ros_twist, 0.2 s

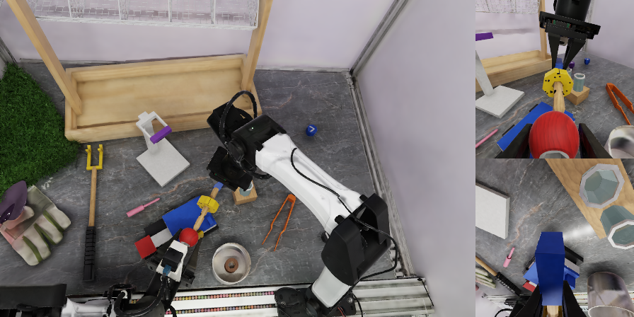R 285 -65 134, -1 25 -97, -47 -86 -22, 18. L 149 15 130, 89 -45 -9, -45 -89 -3, 43. Camera 5 -6 865, 42 -13 -90, -6 -99 11

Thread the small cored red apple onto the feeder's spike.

right_twist: {linear: {x: 0.005, y: -0.009, z: 0.003}, angular: {x: 0.00, y: 0.00, z: 0.00}}
right_gripper: {position: 0.000}
left_twist: {linear: {x: 0.036, y: -0.027, z: 0.002}, angular: {x: -0.03, y: 0.03, z: -0.02}}
left_gripper: {position: 0.037}
